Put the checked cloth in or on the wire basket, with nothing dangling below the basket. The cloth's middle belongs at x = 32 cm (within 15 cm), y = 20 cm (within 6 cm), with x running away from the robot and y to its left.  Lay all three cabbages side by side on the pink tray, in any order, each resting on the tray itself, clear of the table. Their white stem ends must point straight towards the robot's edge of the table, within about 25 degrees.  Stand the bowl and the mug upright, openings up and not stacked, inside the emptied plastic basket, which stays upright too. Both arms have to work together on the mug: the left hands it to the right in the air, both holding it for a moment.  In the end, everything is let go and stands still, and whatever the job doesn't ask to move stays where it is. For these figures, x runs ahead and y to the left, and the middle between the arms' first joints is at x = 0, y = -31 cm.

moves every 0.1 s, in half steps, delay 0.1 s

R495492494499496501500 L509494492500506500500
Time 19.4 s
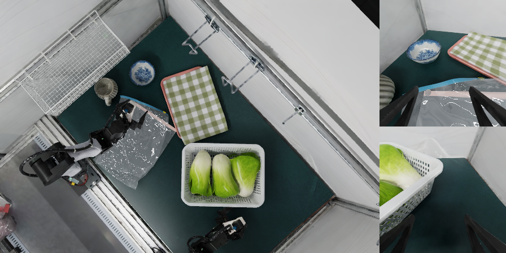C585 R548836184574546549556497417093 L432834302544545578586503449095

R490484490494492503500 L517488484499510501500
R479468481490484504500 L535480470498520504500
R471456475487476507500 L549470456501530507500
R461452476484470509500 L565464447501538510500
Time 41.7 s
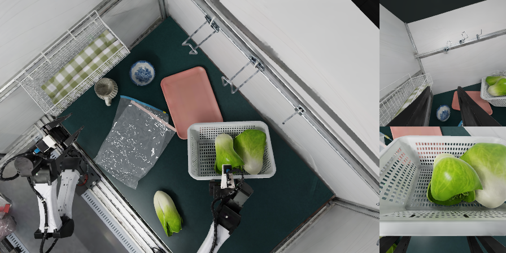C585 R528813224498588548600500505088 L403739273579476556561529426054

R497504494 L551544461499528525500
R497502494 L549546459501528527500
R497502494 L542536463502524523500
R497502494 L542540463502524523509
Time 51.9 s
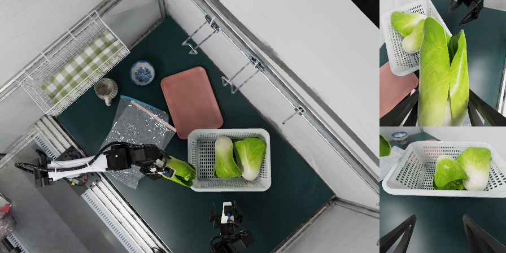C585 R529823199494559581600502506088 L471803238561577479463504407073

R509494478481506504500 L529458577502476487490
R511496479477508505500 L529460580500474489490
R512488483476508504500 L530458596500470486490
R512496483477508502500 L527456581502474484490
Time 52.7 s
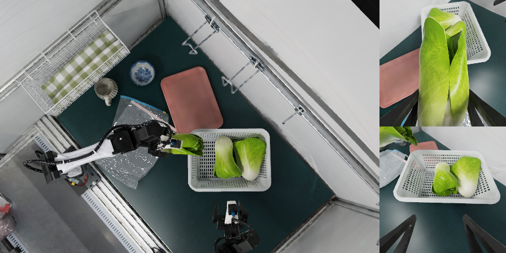C585 R532809201496564576600500505088 L477802261566575495490502401073

R508528503470506506500 L524468581502474490490
R507532507469506508500 L527472584502472490490
R509526519469504505500 L531474600502468490490
R510528510473506506500 L523474583505474490490
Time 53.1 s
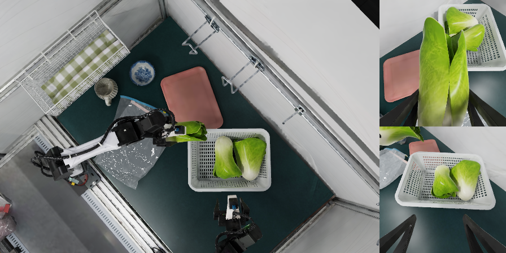C585 R532805205495569572600499507088 L480804273565576502504499400073

R511532512472506505500 L524480581504472493490
R511538517470508506500 L526482583504470493490
R512536530469506505500 L531488597504466496490
R510540537469506505500 L527502601504462499490
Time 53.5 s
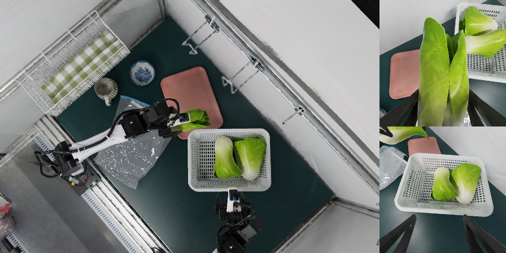C585 R533802212495573568600499509088 L483807283563577510518498402073

R512544536469508505500 L524510598506462500490
R512550533467508503500 L524516593504462502490
R511552514472508505500 L519498570506472497490
R511554514472508505500 L516504564507474499490
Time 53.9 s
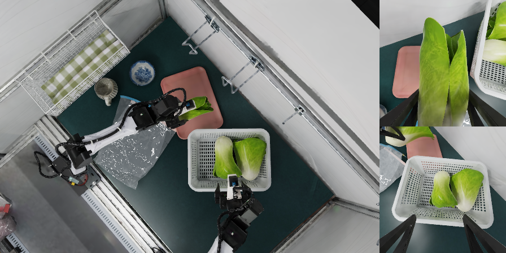C585 R532801221494577563599498511088 L486815295556580519534498406073

R514556517472510505500 L512512563506474500490
R515556533472508502500 L519526570506472503490
R509556519474508502500 L515516560504478502490
R508562520474508502500 L507524548504482504490
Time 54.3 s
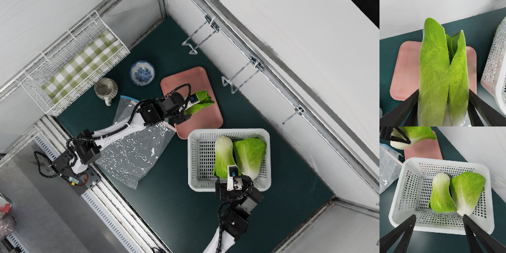C585 R532802228494580559599498512088 L488824301550583524544499410073

R511562520474510502500 L503522538504488504490
R516558526477510502500 L505516534504490502490
R512562522477508502500 L503518530503494503490
R512562513476510504500 L503514527503496503490
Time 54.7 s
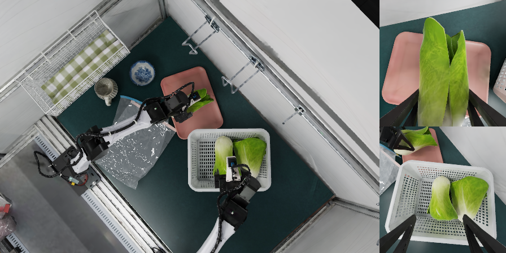C585 R532804235494583556599498512088 L488832303544586524549499413073

R514558509477510502500 L505506526
R513556505480508502500 L505500526504496499490
R511558498480508502500 L505496526504496499490
R514556495480508502500 L505494526
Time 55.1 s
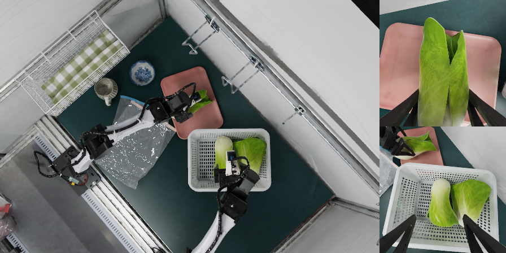C585 R531805239495584554599499512088 L488838303542588523549499413073

R516554496483508502500 L505498526504496499490
R516554496483508502500 L504504524
R513556496483508502500 L504508524504496502490
R513554496483508502500 L504508524
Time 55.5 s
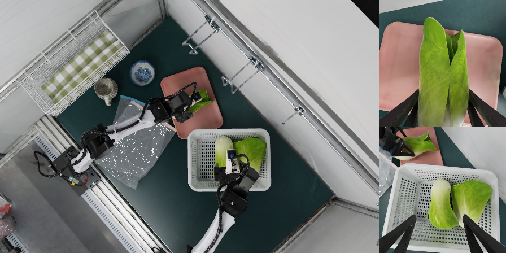C585 R531806240495584554599499511088 L488838303541588523550499413073

R513554493483508502500 L501506524
R514552489483508502500 L501506524
R516550488483508502500 L501506524
R516550488484506501500 L501504524
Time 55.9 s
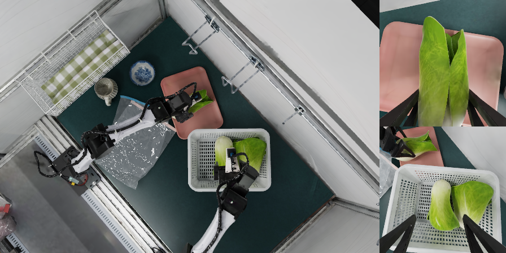C585 R531806241494584553599500511088 L489839303541588523550499413073

R516552488484506501500 L501504524
R513548488484506501500 L499504523
R509536489487504501500 L497506517
R506520489493504501500 L495504515
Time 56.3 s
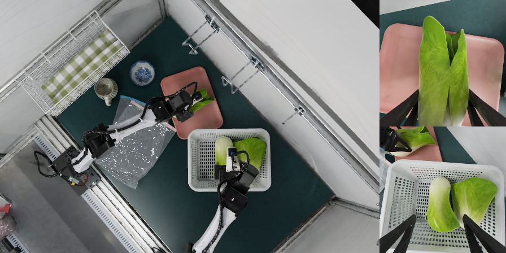C585 R532811241495587549600500509088 L489839304542588523550499413073

R504506493 L494504514
R503498497 L495502513
R500492500 L495502513
R501492501 L494502511
